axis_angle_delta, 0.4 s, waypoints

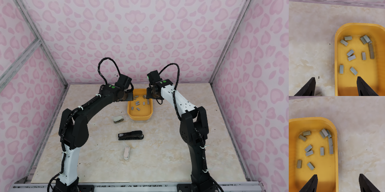R 506 -109 137, 50 8 -86, -2 -99 -10, 61. L 501 65 138, 58 -8 -81, 0 -100 10, 62. Camera -128 -51 883, 65 0 -76, -1 -100 -1

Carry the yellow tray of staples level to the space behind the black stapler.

right position: 0.0 0.0 -0.4; rotation: -0.72 -0.24 0.65 0.9; gripper: 6.1
left position: 0.0 0.0 -0.8; rotation: 0.48 0.85 -0.21 1.7; gripper: 6.2
